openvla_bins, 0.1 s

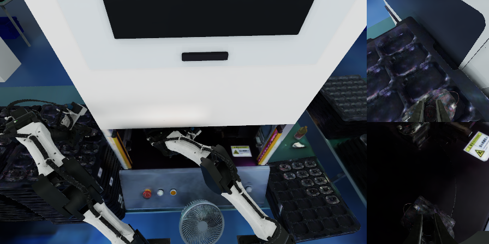R 50 109 891, 63 0 78, 63 59 -50, 13. L -382 27 733, 39 -11 91, 83 47 -30, 14. Camera 1045, -1 -63 -77

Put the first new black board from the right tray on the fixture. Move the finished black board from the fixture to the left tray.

128 128 129 129 128 128 17 128 129 130 127 129 126 0
